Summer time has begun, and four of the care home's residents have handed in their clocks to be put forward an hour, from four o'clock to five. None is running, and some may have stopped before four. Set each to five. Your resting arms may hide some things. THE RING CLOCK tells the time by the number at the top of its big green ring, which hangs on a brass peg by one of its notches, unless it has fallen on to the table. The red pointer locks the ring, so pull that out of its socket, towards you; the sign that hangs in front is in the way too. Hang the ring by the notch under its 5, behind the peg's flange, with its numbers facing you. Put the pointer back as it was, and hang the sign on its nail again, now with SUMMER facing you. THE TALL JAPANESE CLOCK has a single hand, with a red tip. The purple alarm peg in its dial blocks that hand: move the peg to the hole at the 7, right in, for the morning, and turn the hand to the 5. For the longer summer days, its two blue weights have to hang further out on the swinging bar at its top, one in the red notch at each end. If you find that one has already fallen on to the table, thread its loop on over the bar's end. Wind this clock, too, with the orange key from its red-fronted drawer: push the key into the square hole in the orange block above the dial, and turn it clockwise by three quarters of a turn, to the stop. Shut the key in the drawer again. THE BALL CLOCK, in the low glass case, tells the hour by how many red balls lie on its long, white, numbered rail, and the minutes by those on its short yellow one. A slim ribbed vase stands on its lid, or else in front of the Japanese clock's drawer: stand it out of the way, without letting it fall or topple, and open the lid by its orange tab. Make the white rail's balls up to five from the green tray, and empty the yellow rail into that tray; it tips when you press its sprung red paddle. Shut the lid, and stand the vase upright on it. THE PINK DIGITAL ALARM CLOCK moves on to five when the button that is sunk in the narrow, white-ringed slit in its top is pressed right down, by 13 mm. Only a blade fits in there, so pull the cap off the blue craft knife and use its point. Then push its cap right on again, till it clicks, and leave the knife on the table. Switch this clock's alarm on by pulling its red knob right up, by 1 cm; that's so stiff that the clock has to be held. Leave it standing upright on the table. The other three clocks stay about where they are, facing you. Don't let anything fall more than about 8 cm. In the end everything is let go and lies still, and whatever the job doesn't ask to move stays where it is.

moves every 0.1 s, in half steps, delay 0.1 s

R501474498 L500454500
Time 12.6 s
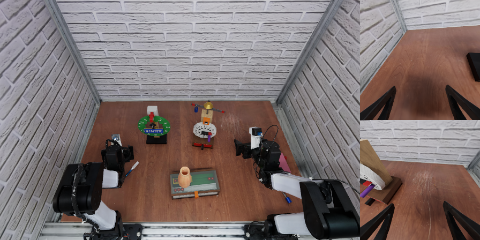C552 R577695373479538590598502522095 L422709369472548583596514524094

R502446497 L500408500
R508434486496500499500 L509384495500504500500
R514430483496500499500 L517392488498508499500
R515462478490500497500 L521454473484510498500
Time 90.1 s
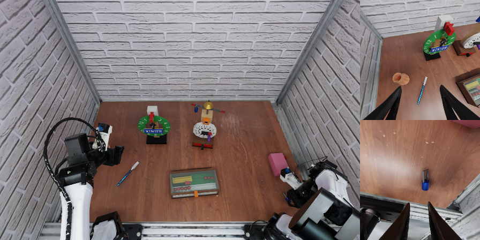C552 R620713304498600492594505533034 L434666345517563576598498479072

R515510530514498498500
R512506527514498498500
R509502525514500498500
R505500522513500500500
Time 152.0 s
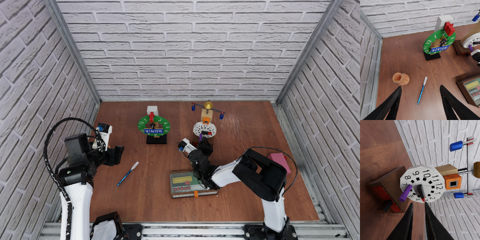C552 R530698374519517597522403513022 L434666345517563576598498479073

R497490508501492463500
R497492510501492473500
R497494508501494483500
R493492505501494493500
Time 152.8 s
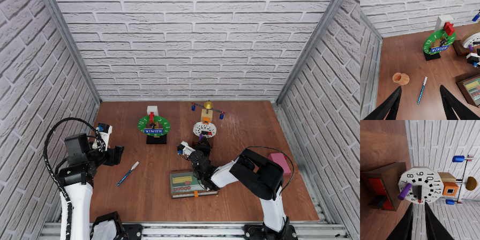C552 R530697375519514597502401514022 L434666345517563576598498479073

R493494502
R494496501
R497496500
R497496500
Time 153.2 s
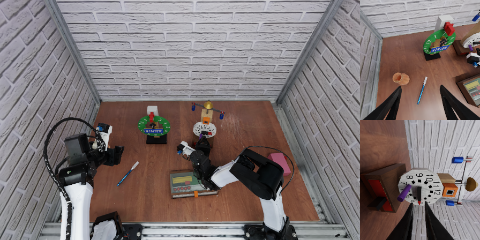C552 R529697375517514598502401514022 L434666345517563576598498479073

hold
hold
R501496498
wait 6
R503498515502502504500
R503502528502502507500
R504504537502502507500
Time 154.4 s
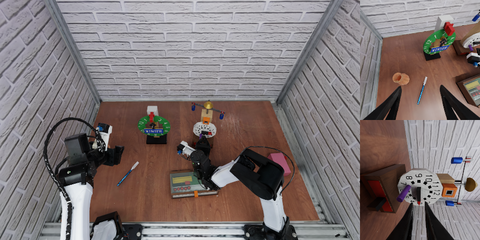C552 R530697376517514598503401514022 L434666345517563576598498479073

R497506539503500505500
R493512535
R491520531
R492520527
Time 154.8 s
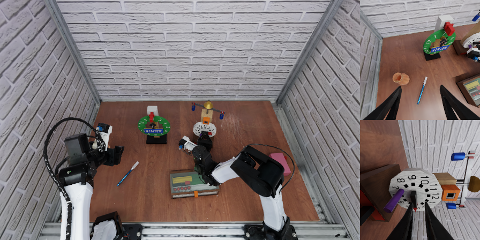C552 R531696381518513598507401512022 L434666345517563576598498479073

R491518521
R491516518
R492516517
R492516517
R492516517
R492516517498498496495
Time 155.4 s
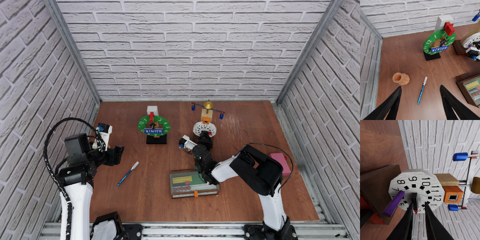C552 R531696382518512598507401511022 L434666345517563576598498479073

R494514513497498498495
R499512512497498498494
R498508509498500499494
R499508507498500499494
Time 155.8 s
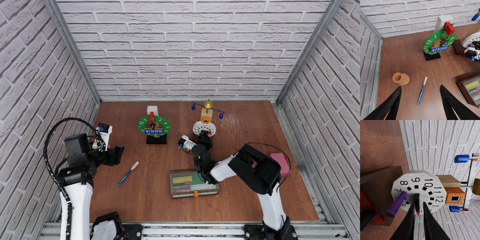C552 R530697383517513598506401512014 L434666345517563576598498479073

R501504506498500499495
R502502504498500499495
R502500501500500500495
R502500501500500500495
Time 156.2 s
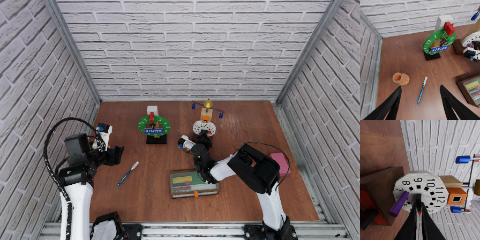C552 R530698384517513598506401513009 L434666345517563576598498479073

R503500500500500500495
R503500500503502515507
R503504500504504531496
R500500500500500500500
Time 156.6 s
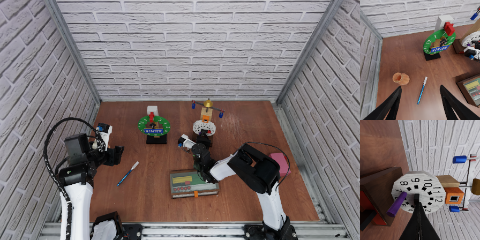C552 R530697384517512598509401511000 L434666345517563576598498479073

R500500500500500500500
R500500500499500494500
R500500500500500497507
hold
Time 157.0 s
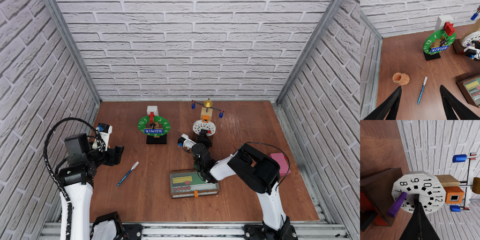C552 R530697384517512598510401511000 L434666345517563576598498479073

hold
R499500492500500497514
R497500485500502497508
R495502478498504493519
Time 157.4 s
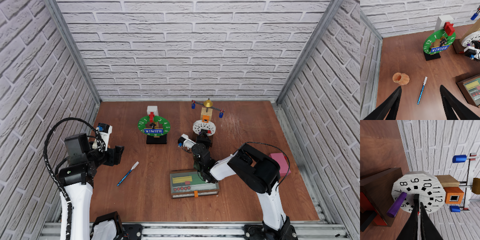C552 R530697384516513598509401511011 L434666345517563576598498479073

R491504470496506489514
R491502470497506488510
R491502473497506490500
R493500477498504493500
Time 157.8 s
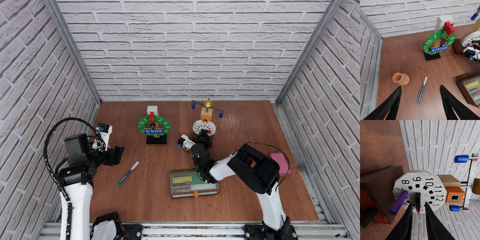C552 R530697383519513597506401512024 L434666345517563576598498479073

R495500483
R496500486
R496500489
R497500490
